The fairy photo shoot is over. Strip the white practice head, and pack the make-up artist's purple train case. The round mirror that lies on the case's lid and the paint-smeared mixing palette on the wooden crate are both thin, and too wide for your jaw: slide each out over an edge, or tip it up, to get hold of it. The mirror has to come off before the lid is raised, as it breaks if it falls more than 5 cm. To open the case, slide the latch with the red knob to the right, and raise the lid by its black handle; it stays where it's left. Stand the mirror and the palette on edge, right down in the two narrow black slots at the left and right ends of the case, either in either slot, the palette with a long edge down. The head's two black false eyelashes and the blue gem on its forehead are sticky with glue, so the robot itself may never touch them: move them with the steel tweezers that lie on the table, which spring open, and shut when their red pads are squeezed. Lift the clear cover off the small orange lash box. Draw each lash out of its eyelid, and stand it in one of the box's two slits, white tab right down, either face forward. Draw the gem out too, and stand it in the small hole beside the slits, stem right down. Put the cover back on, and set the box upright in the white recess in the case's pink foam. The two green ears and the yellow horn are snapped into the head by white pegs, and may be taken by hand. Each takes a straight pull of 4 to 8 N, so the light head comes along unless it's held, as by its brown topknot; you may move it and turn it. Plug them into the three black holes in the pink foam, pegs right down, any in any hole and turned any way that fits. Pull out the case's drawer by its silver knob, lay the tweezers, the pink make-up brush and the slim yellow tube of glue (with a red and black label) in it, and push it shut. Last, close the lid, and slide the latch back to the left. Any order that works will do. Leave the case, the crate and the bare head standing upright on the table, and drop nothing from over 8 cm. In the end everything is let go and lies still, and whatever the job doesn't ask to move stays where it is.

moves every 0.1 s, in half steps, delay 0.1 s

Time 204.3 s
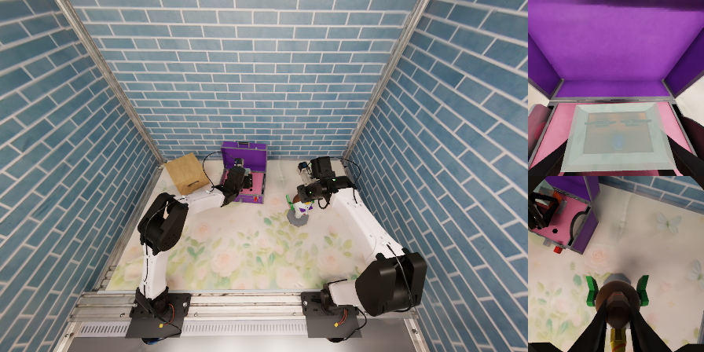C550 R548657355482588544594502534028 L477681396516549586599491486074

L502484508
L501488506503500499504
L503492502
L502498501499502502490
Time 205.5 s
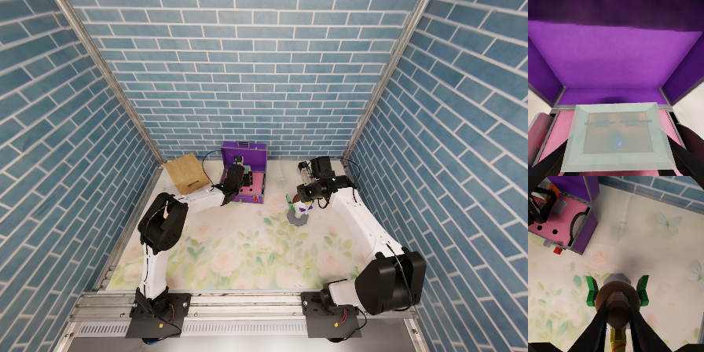C550 R548657355482588544594502534028 L477678398517546587599490486074

L501504498
L501504498500500500490
hold
hold
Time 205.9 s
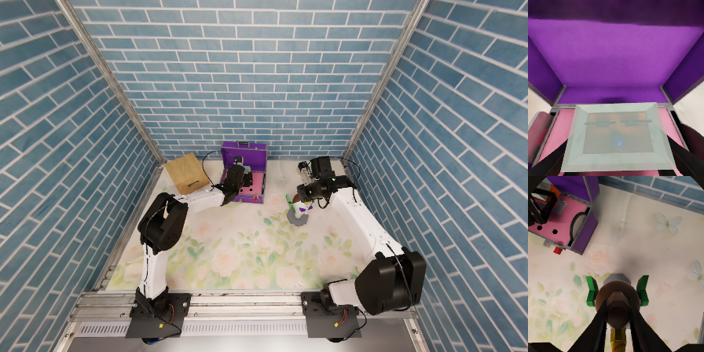C550 R548657355482588544594502534028 L477679398516547587599491486074

L500500500500500500504
L500502500
L500506500500500500490
L500510500
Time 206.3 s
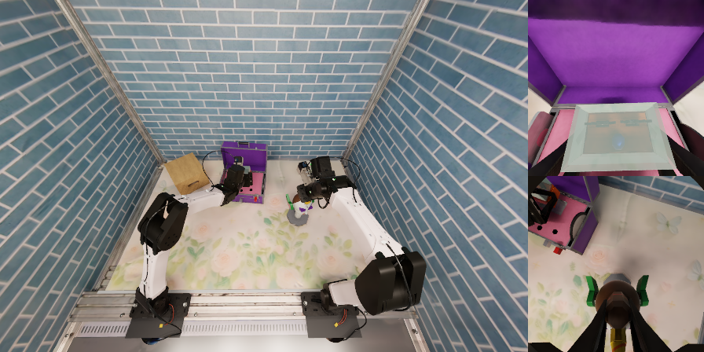C550 R548657355482588544594502534028 L477679398516547587599491486074

L500514500
L500516500500500500504
L500518500
L497518498501500498490
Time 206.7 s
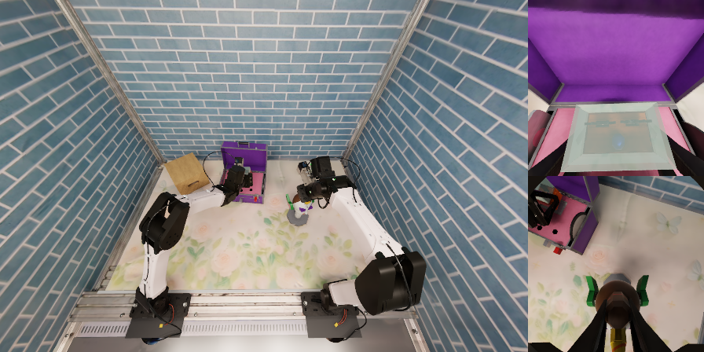C550 R548657355482588544594502534028 L477681398516547587599491486074

L496516495
L494514494
L495510497501500498504
L497506498
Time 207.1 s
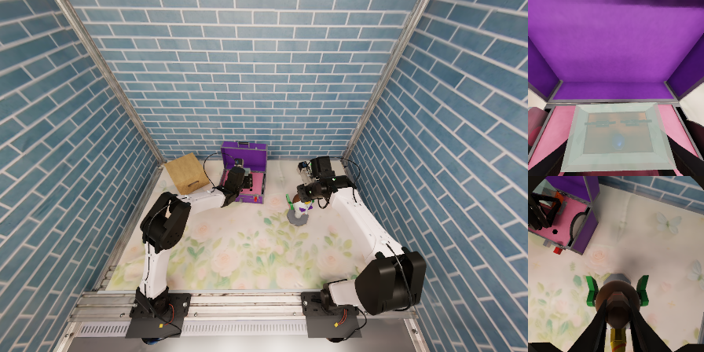C550 R548657355482588544594502534028 L476682398516547587599491486074

L497506498501500498490
L497506498
L497508498
L497506498500500500504
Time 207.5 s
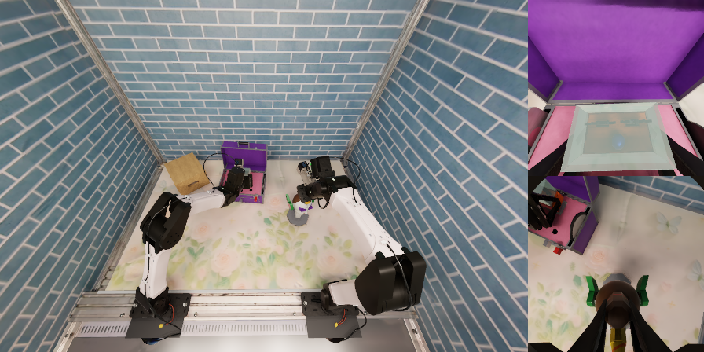C550 R548657355482588544594502534028 L476682398516547587599491486074

L498504499
L498502499500500500490
hold
hold
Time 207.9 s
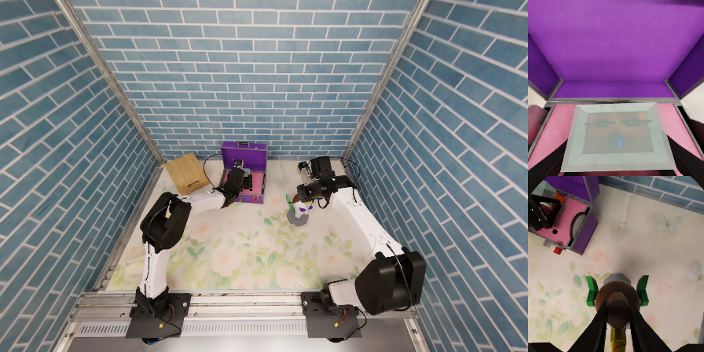C550 R548657355482588544594502534028 L476683397516547587599491487074

L500500500500502500518
L500500500500502500518
L501500498500502500513
L500508496
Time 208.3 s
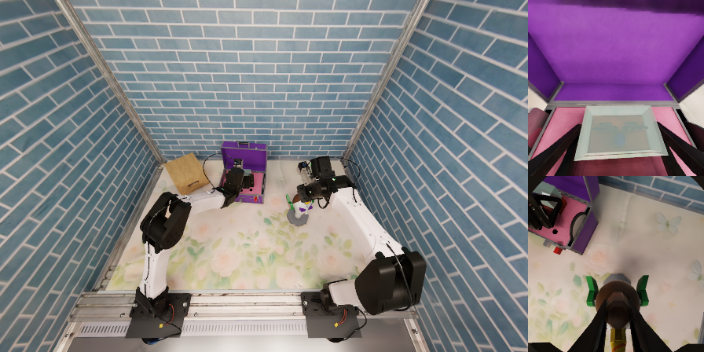C550 R548657355482588544594502534028 L476682398517544588599490487090

L500512493495502504500
L500512493495502504500
L500512493495502504500
L500510493495500504500
L499508494
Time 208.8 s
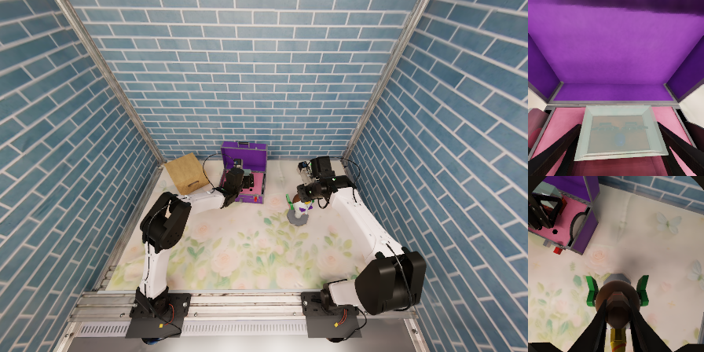C550 R548657355482588544594502534028 L476682398517545588599490486090

L500504496
hold
hold
L502496501
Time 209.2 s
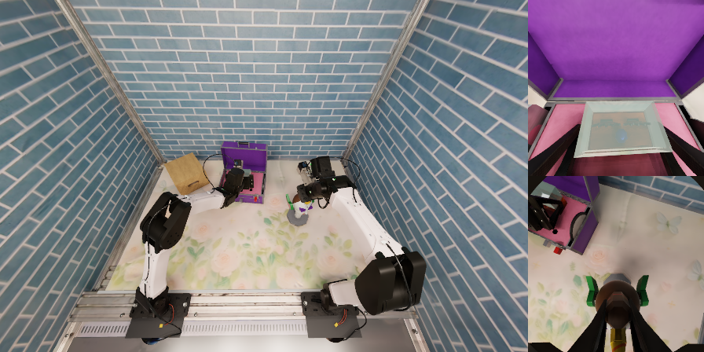C550 R548657355482588544594502534028 L476684397516547587599491486090

L501494503
L501494503
L501494503
L501494503
L501494503
L498494503
L506492502
L514488500
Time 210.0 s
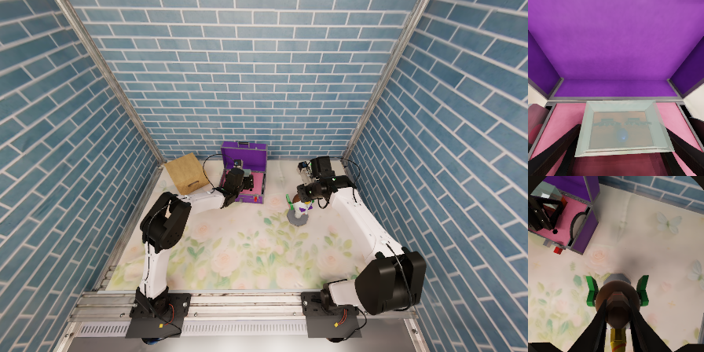C550 R548657355482588544594502534028 L475684397516547587599491487090

L510462488
L507436474
L503420459500502496500
L500400452504500491500
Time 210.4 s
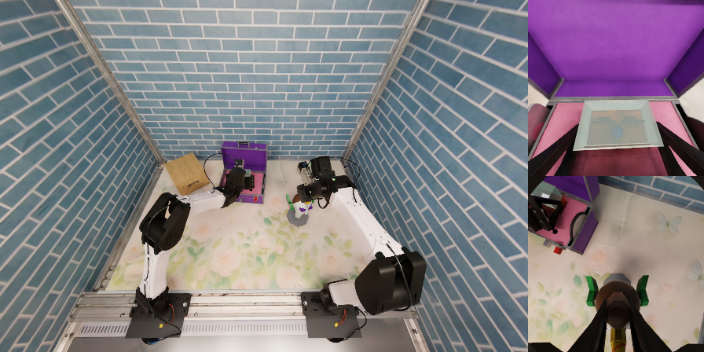C550 R548657355482588544594502534028 L477681396515548586599492487090

L512410441506500480500
L525438433502498471500
L554470416502500453500
L575484406504500436500
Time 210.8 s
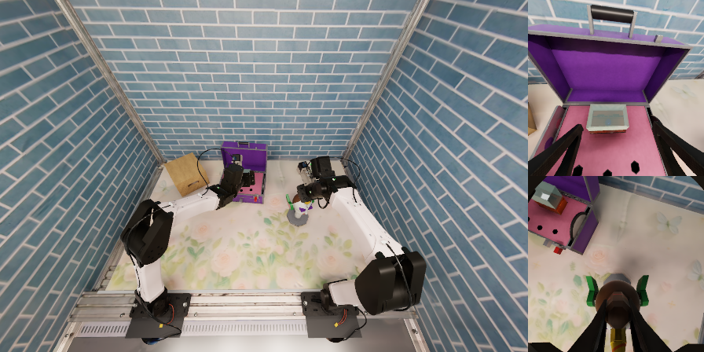C550 R548657355482588544594502534028 L480666388520542588598484485090

L587488402504500419464
L592482405508498407464
L594474410506498399480
L591470414505500393500
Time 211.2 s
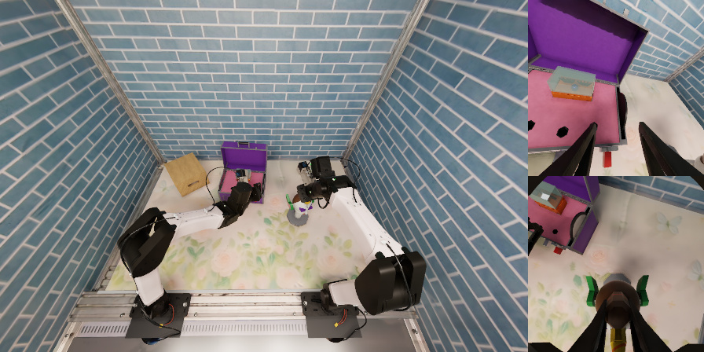C550 R548657355482588544594502534028 L494671371534536587588456483055

L591474414501504391500
L590488413496506392500
L591510411487510394500
L589522407482514395500
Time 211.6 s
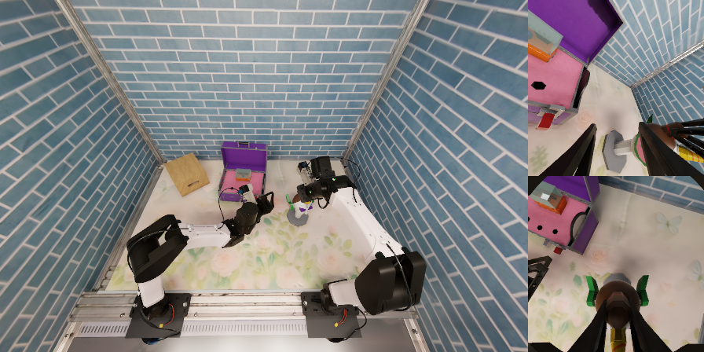C550 R548657355482588544594502534028 L511669356550516585558421481055

L583522413479516400500
L576518416478518402500
L551504447483512427500
L532490473489508447500
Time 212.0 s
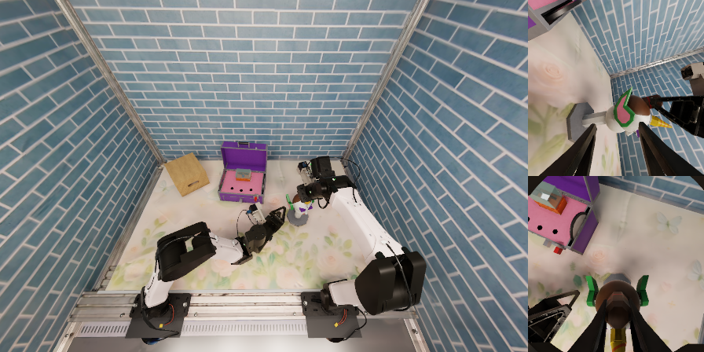C550 R548657355482588544594502534028 L526676341560502580520403488055

L520472506495504463500
L517472525499500473500
L510492521498500484500
L503510514497502493500
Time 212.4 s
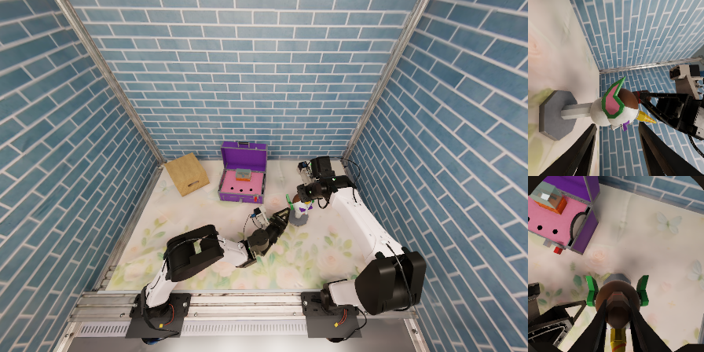C550 R548657355482588544594502534028 L531672340561493579502401490055

L500516504
L501514503
L501514503
L499514502
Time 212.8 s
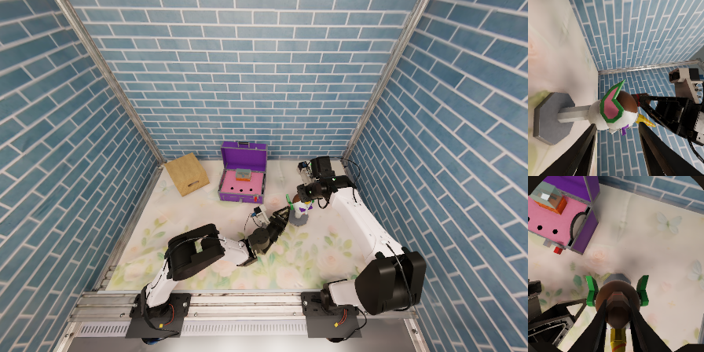C550 R548657355482588544594502534028 L531672341561492579501401490055

L501512503
L500506500
hold
hold
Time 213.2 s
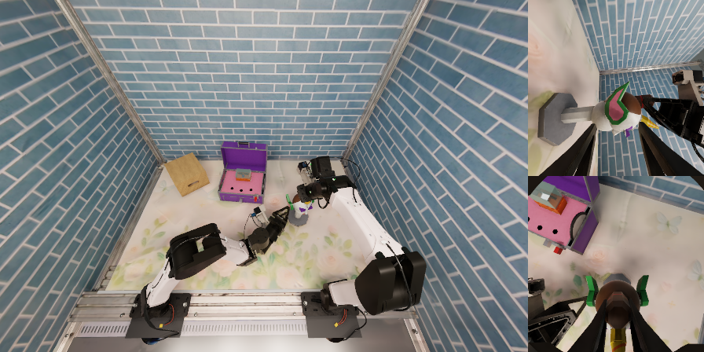C550 R548657355482588544594502534028 L531673341561493579500400491055

hold
hold
L500504500
L498504499
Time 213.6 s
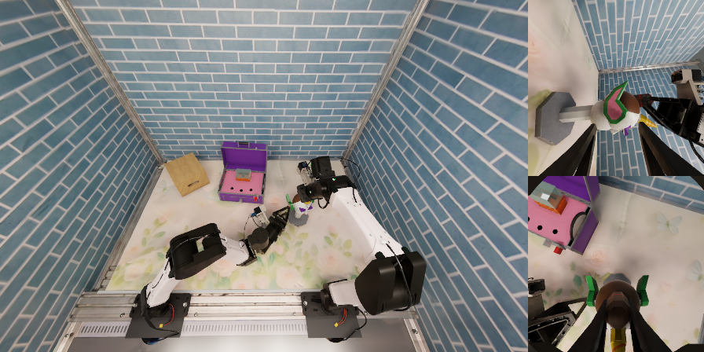C550 R548657355482588544594502534028 L531673341562492578499400491055

L498504499
L498504499
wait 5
L505500508
L511500516
L515500521
L520494525
L519494522
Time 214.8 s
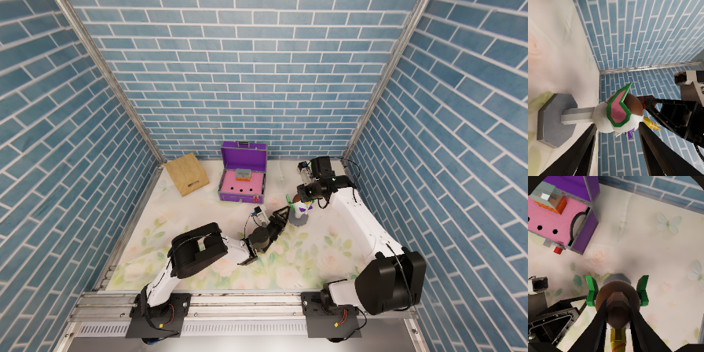C550 R548657355482588544594502534028 L531674343561493579499400491055

L520494517
L520498517
L519500519
L517500518
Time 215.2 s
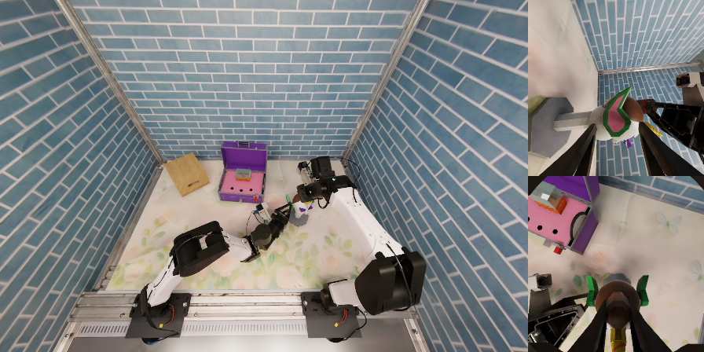C550 R548657355482588544594502534028 L533673345561492579499400491055

L513500513
L509498508
L508498505
L509496504
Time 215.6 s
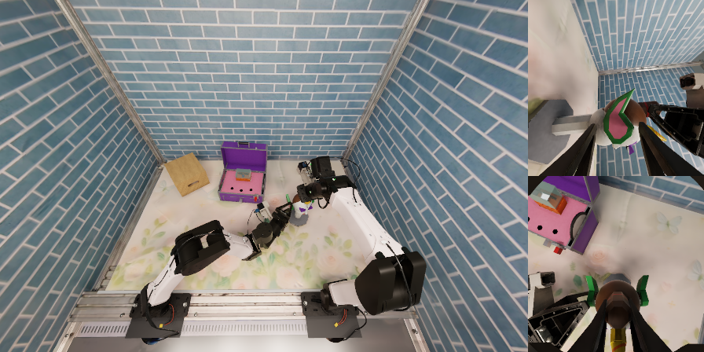C550 R548657355482588544594502534028 L534674347561492579499400491055

L508496505
L508496505
L507496504499502502479
L503500502499500502479
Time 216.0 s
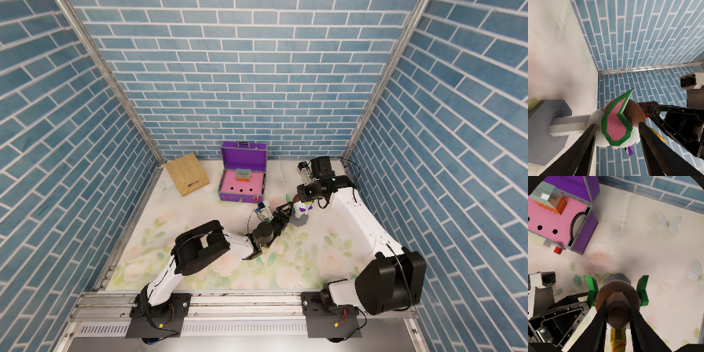C550 R548657355482588544594502534028 L535673347562492578499400491050

L502502501499500502488
hold
hold
hold
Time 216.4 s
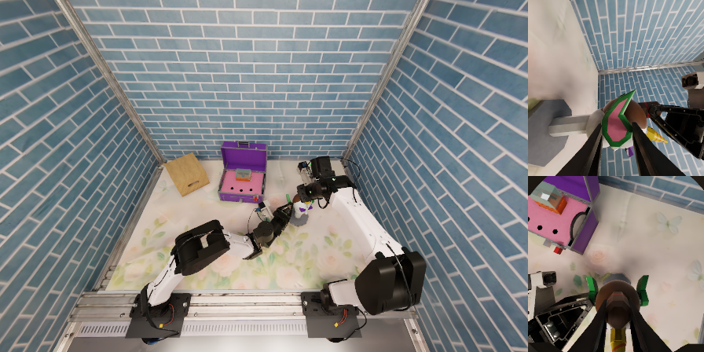C550 R548657355482588544594502534028 L535673347562493578500400491037

L500500500500500500488
hold
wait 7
L452502497497486508490
L405502496494474517490
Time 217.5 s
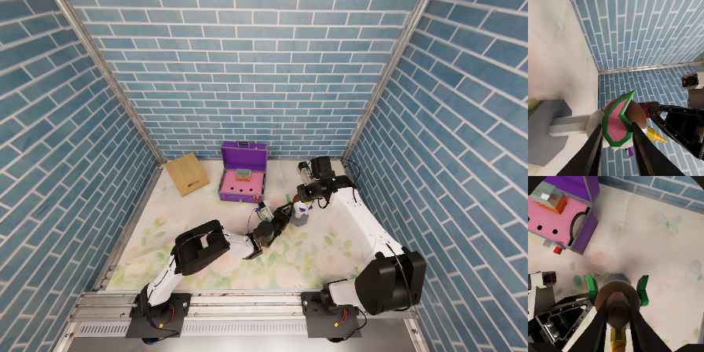C550 R548657355482588544594502534028 L535673347562493578500400491036

L380498482490470522490
L375492479491464525490
L410474480497474515490
L439464480502484508490
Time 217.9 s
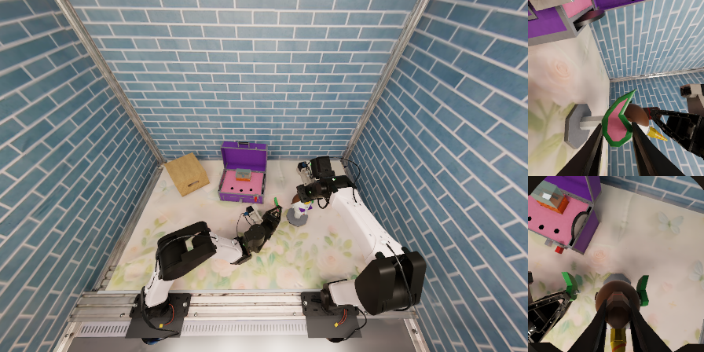C550 R548657355481588543594503535028 L520676344553504585512401497036

L479468477503500502490
L510478470503512499490
L517480473504514498490
L512480477504510498490
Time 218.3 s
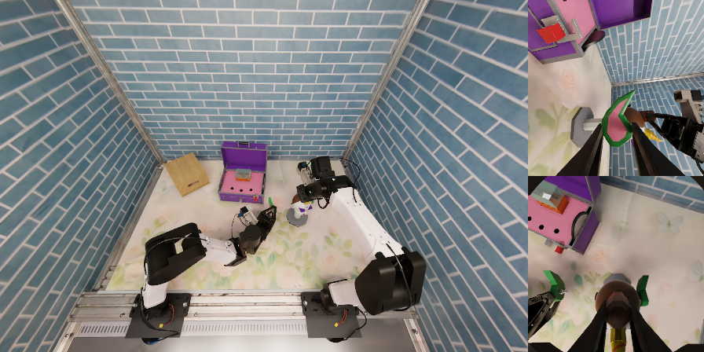C550 R548657355481588543594503535028 L516674343551506586514401499036

L506478483504506498490
L503478485506504499490
L501478487507504497490
L501476487505504496490
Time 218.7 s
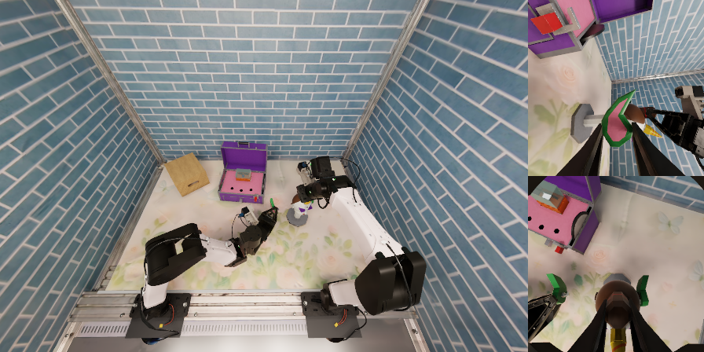C550 R548657355481588543594503535028 L517674342553506585514401499036

L500476488505504496490
L500476493505502496490
L499480497505500496490
L498490499
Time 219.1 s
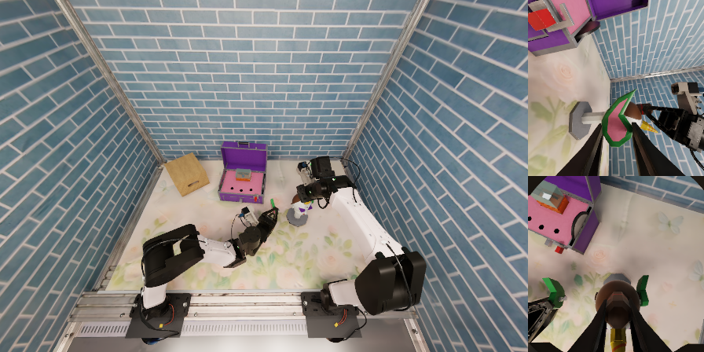C550 R548657355481588543594503535028 L518672340554505584514401497036

hold
hold
hold
hold
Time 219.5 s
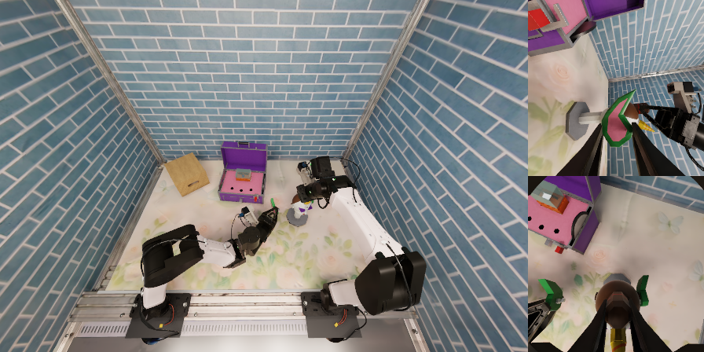C550 R548657355481588543594503535028 L518671340555503584513401496036

R500496500500506500490 L491498492
R500490500500512500490 L483496482499498502490
R502490501498512499490 L483496486498500506490
R503492499498512499490 L486494496500500507490
R503492502500526500490 L481498519503502528490
